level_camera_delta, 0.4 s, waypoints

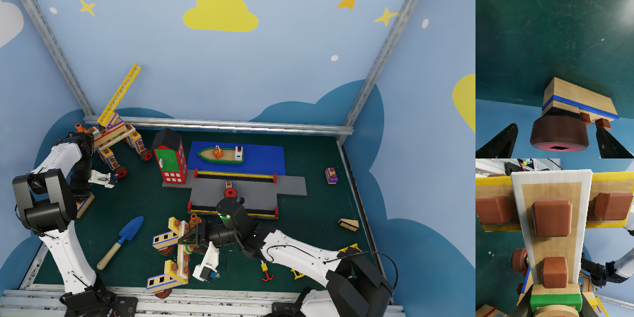R -126 725 266, -92 38 -8, -39 -92 7, 31. L -550 838 505, -35 93 -8, 22 0 -98, 80. Camera 901, 3 78 62, 100 -3 0

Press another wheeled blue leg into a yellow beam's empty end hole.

R499499502499502501469 L497501499501499500501
